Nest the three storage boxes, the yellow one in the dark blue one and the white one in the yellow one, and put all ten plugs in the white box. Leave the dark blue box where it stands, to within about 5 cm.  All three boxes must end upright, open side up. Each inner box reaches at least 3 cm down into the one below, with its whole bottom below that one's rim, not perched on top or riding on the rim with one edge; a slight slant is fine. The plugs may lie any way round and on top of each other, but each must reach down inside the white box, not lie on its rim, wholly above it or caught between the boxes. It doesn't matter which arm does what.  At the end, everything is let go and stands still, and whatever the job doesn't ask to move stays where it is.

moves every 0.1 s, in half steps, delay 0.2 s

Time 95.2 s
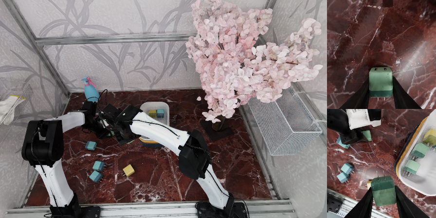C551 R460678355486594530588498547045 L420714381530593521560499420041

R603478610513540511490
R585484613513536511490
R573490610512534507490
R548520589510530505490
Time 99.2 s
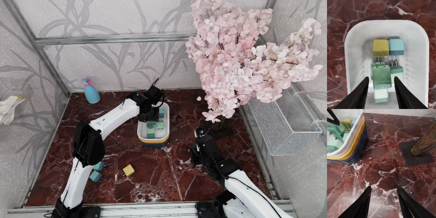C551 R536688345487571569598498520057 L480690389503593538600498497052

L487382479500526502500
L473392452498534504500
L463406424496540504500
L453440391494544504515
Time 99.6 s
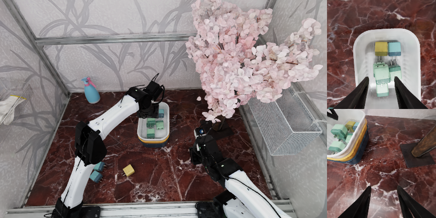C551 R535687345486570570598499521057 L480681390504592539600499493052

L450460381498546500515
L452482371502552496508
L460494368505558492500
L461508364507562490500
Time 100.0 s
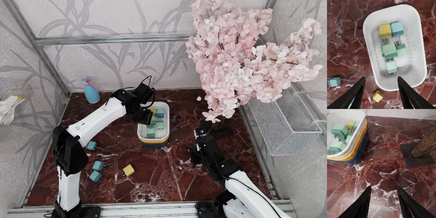C551 R535687345486570570598499521057 L469676373505594533597503476067

L463514364509564487500
L470538368509568487500
L476558375509568487500
L483578391509568487500
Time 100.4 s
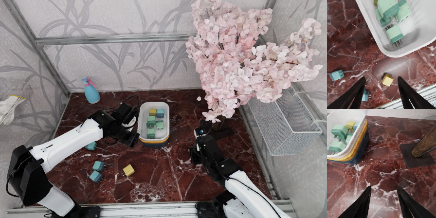C551 R535687345486570570598499521057 L457681350512595529588503453067

L490588402507566488500
L502572432509556487500
L513554455509546485500
L525520482511534485500
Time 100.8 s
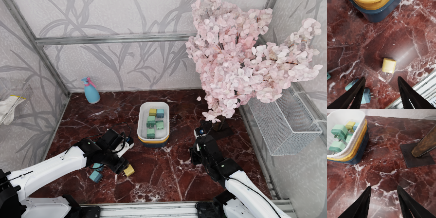C551 R535687345486570570598499521057 L448698330520595523573502431067

L528498496509524485500
L528484500509516485500
L524484498505512488500
L518486493503512490500
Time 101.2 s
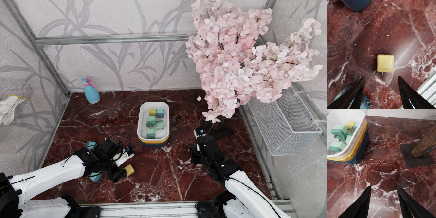C551 R535687345486570570598499521057 L447704326524594522564502423067

L515490491501512492500
L511492491500510494500
L508496494500506496500
L502500494
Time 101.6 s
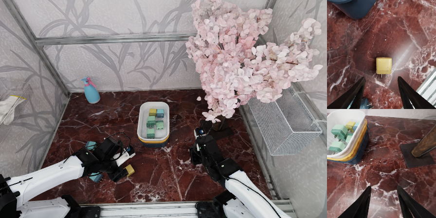C551 R535687345486570570598499521057 L449703327529593523561501421067

hold
hold
hold
hold
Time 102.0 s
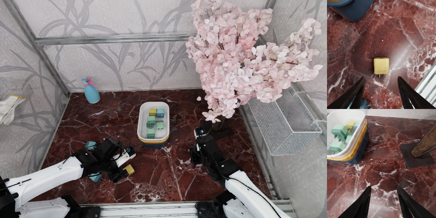C551 R535687345486570570598499521057 L450702326531592523559500419067

L510524507
L521548513
L527568516
L525574522
L522542525504494498500
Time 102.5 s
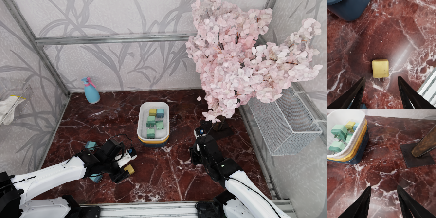C551 R535687345486570570598499521057 L451707326530593521558500418067

L516516525506494496500
L511498521506494496500
L505498514504494498500
L501500510500494500500
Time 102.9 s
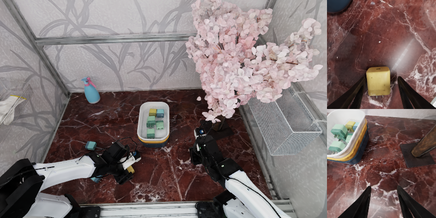C551 R535687345486570570598499521057 L454714327530593520557499418067

L499502508500494500500
L498502506500494502490
L498500504500496502490
L498498504500496500460
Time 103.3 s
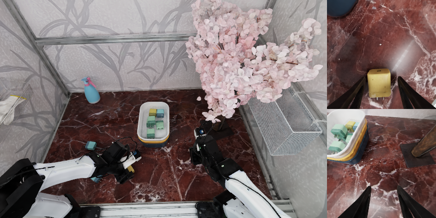C551 R535687345486570570598499521057 L454714328531593521558499418065

L498496504500498500460
L500496502500500500460
L502496502500500500461
L502496500500500500461
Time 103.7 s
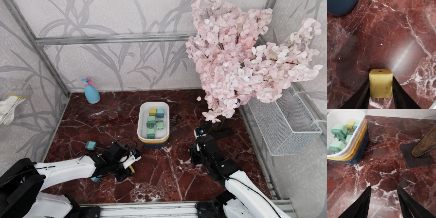C551 R535687345486570570598499521057 L454714328531593522559499419041

L500498500500500500461
hold
hold
L498472498
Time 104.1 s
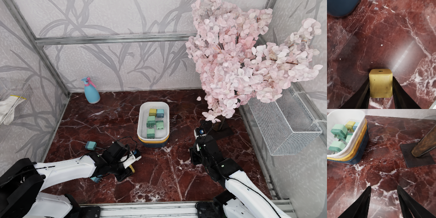C551 R535687345486570570598499521057 L454714328531593522559499419041

L498444498
L498394500504488496490
L496358496505476492490
L492346502503466492490
L490352507498460494490
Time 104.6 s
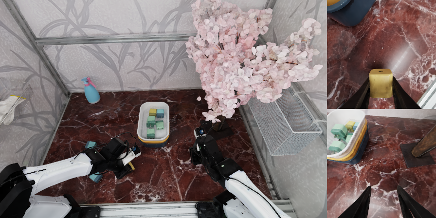C551 R535687345486570570598499521057 L455703330532592525561500421041

L503382542494458496490
L516406571494456496490
L535446606494456496490
L546472629496454496490
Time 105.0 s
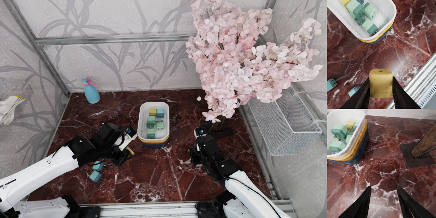C551 R535687345486570570598499521057 L459676336535587535574498433041

L553490645500452494490
L560496653503452490490
L560498653507454488490
L560496653509456485490
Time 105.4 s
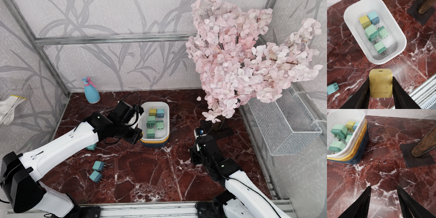C551 R535687345486570570598499521057 L469671356528588539587495450041

L557496643511458485490
L555496635511460485490
L548502623509462489490
L541510616505464492490
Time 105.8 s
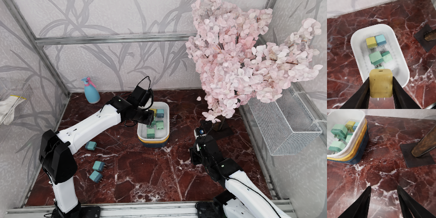C551 R535687345486570570598499521057 L480672379524585547594491468041

L530534602504466494490
L520558591502466496490
L506580562498470498490
L499590544498472498490
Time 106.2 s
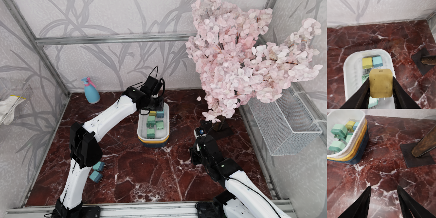C551 R535687345486570570598499521057 L491673398522581555597485483041

L494580530500480498490
L496568530506486498490
L498548526506492498490
L498534524506494500490
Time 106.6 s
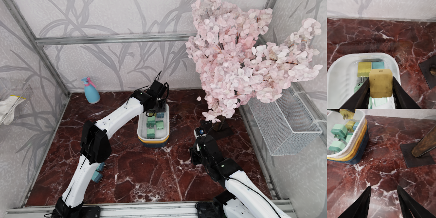C551 R535687345486570570598499521057 L492685403517582554599484494041

L495520520506494500490
L493518518504496500490
L493518514504496502514
L491520513502496502513
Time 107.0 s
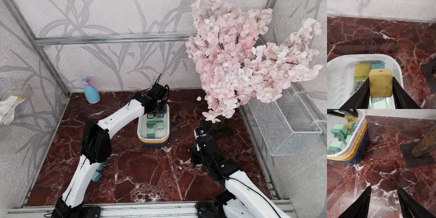C551 R535687345486570570598499521057 L492688404517581556598483495041

L490494505500496504512
L490466497
L485436485496486502500
L476414475494476500500
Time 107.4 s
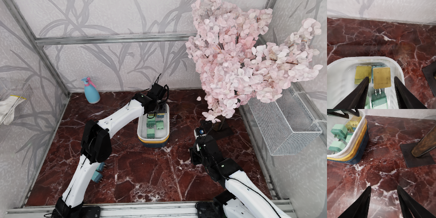C551 R535687345486570570598499521057 L491688405516581557599483497052

L447424457490466501500
L420454441482458503500
L393488425476454505515
L385476423482452503515
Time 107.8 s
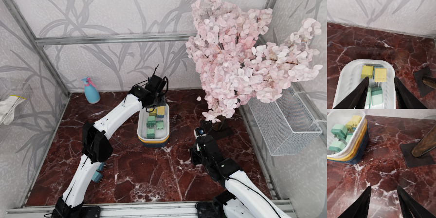C551 R535687345486570570598499521057 L488676405511580559598480508052

L371466428490448499508
L370462438496446496500
L366480438496442494500
L368498438494440494500
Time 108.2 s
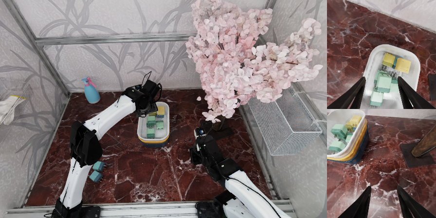C551 R535687345486570570598499521057 L472679394494587549594488533066

L363518432492436495500
L363528430492434497500
L357532427494432496500
L357534427494430496500
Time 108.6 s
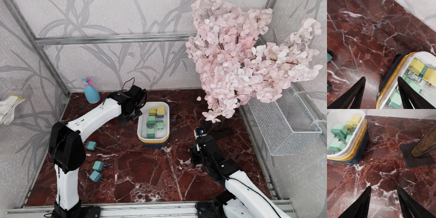C551 R535687345486570570598499521057 L450684384480590539579491560067

L355536427494428496500
L357536429494428496500
L363538428494432498500
L371536430492436499500
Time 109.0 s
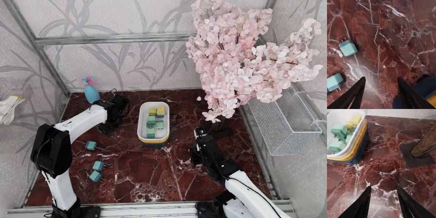C551 R535687345486570570598499521057 L426694374469592523552496585067

L404528444496450498500
L433522456498464498500
L470506472500480498500
L491492483502492498500
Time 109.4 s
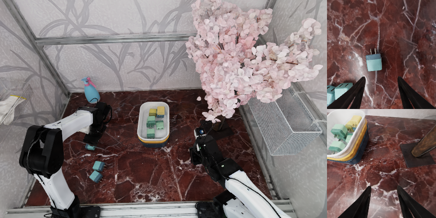C551 R535687345486570570598499521057 L405703365463593507521501598067

L503484488
L503484486
L503482482
L503482482
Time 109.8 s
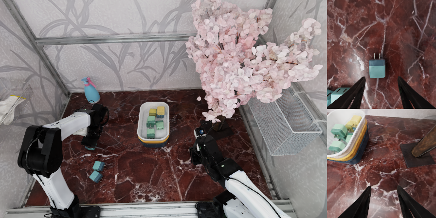C551 R535687345486570570598499521057 L402705364463593506515499599067

L503484482
L503492482494500498500
L501500484492500499500
L501504488494500498500
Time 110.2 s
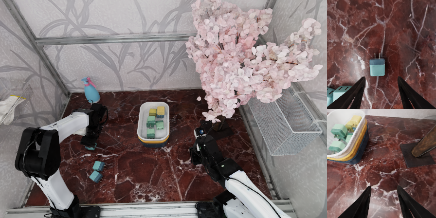C551 R535687345486570570598499521057 L402703364463593508515497599067

L502504494
hold
hold
hold
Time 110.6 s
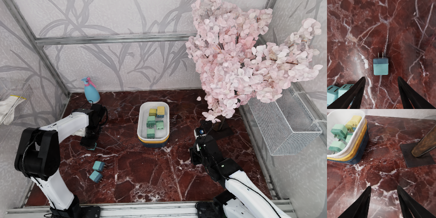C551 R535687345486570570598499521057 L402703362464593505515500599067

hold
L490524503
L482548505500498500500
L477568509
L473576518
L481558519
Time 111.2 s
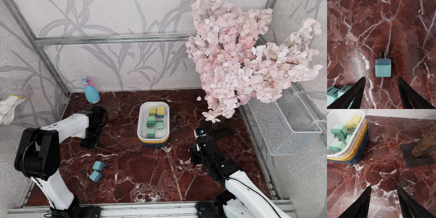C551 R535687345486570570598499521057 L401706360464593504514501599067

L491532521
L497512522506504500500
L499508518
L499508514
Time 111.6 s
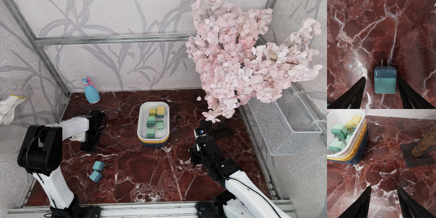C551 R535687345486570570598499521057 L399713361464593503512501599067

L499506512
L499506508500502500490
L498504506500502500490
L498502506500500500460
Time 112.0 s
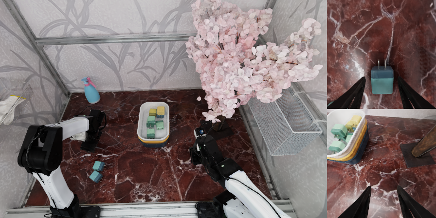C551 R535687345486570570598499521057 L399713362464593505513500599065

L500498506500500500460
L500498504500500500460
L500498502500500500460
L500498500500500500460
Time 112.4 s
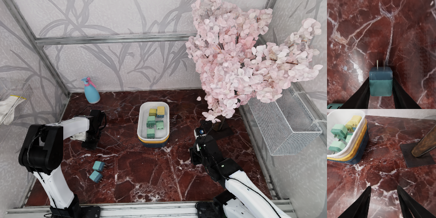C551 R535687345486570570598499521057 L399714362464593505514500599041

hold
L500470500
L500442498
L500392498506518502490
L499352492512536503490
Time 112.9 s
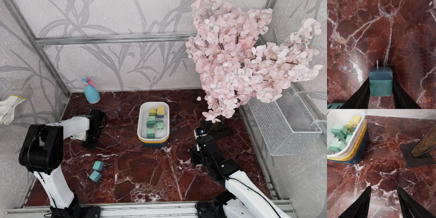C551 R535687345486570570598499521057 L399713363464593505514501599041

L516326497518550503490
L533322508518558505490
L572356528514562505490
L605388540510566505490
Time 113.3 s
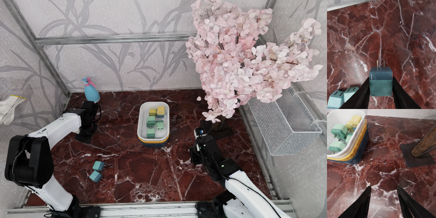C551 R535687345486570570598499521057 L399692365465592518528492596041

L634428552510566505490
L644452561512564505490
L649482571510564505490
L653492581512564505490
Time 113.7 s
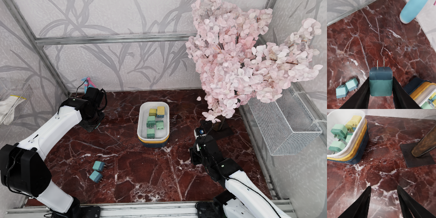C551 R535687345486570570598499521057 L416673373473589537558484580041

L652490589516562503490
L654484591518562501490
L648480587518560501490
L643480583518558501490
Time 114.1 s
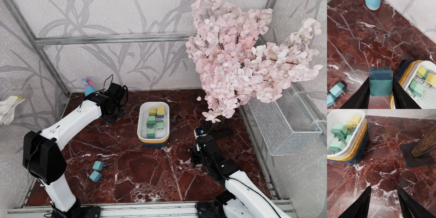C551 R535687345486570570598499521057 L439675384484588545581486556041

L635482576516556501490
L631486570516554501490
L618502561514550501490
L608518553514548499490
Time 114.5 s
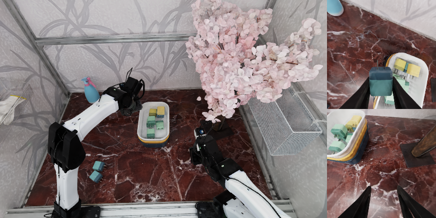C551 R535687345486570570598499521057 L460674396497585552594484530041

L580540537512544499490
L558552526512540499490
L539550520512528497490
L531550516512520495490
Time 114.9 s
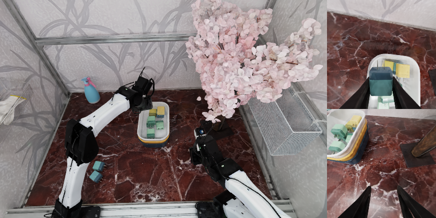C551 R535687345486570570598499521057 L473681403507584553599486509041

L529524518514512493490
L527504516513508491490
L525490516511504491490
L523490513509504491490
